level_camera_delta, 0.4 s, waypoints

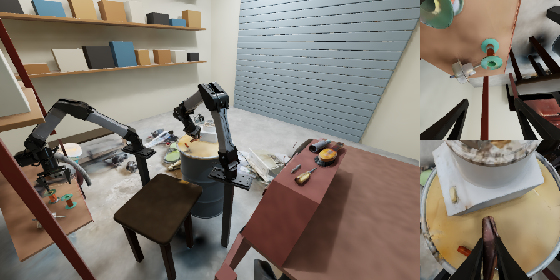R -85 526 979, 30 87 40, 80 0 -60, 22. L -763 624 645, 33 86 -38, 77 -2 64, 80. Camera 592, 0 49 87, 100 0 0

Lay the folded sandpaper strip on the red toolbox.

R560448477500500501478 L500500500500500500501
